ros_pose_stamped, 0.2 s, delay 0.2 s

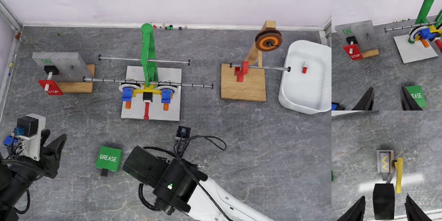R 218 -19 138, 27 -6 -96, -18 -98 1, 51. L 281 272 214, 81 -22 -54, -26 -97 0, 38. Camera 142 2 817, 33 1 -94, 3 -100 0
right_pose: {position: {x: 0.2180, y: -0.0188, z: 0.1376}, orientation: {x: 0.986, y: -0.091, z: 0.139, w: 0.016}}
right_gripper: {position: 0.0513}
left_pose: {position: {x: 0.2812, y: 0.2723, z: 0.2142}, orientation: {x: 0.870, y: -0.113, z: 0.475, w: 0.062}}
left_gripper: {position: 0.0378}

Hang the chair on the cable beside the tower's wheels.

right_pose: {position: {x: 0.2190, y: -0.0153, z: 0.1379}, orientation: {x: 0.985, y: -0.088, z: 0.145, w: 0.015}}
right_gripper: {position: 0.0516}
left_pose: {position: {x: 0.2812, y: 0.2723, z: 0.2143}, orientation: {x: 0.870, y: -0.113, z: 0.475, w: 0.062}}
left_gripper: {position: 0.0383}
